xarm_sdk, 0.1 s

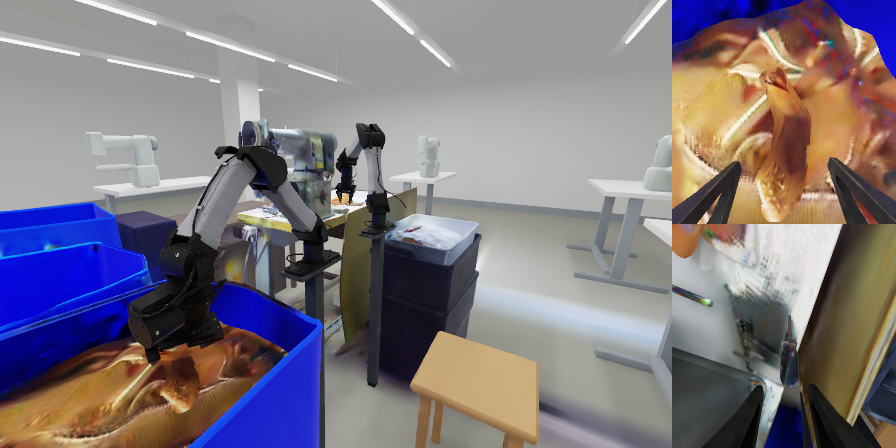R 306 -457 71, 17 -21 -96, -95 -28 -11, 48. L 41 642 -44, 53 -1 -85, -23 -96 -13, 92. Camera -524 910 369, 53 -81 -26, -84 -55 0
right.set_servo_cartesian([306.5, -457.2, 70.9, -173.5, -14.2, -75.2])
right.set_gripper_position(446)
left.set_servo_cartesian([41.0, 641.7, -44.2, -171.1, -30.5, -17.9])
left.set_gripper_position(850)

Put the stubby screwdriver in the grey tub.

right.set_gripper_position(448)
left.set_servo_cartesian([41.8, 636.6, -48.1, -172.6, -32.8, -17.0])
